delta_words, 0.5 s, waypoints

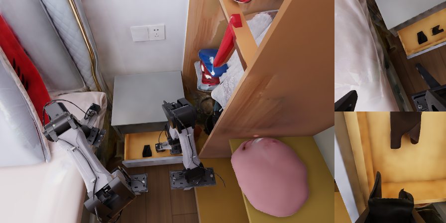R 32 1061 316, 1 100 9, -8 -9 99, 44. L -323 695 270, -3 94 33, 94 14 -32, 91. Camera 903, -1 88 47, 100 2 0

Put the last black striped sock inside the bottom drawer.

R left 4 down 58 away 30 tipaway 11 tipleft 2 close 44 L right 1 away 1 tipaway 0 open 1
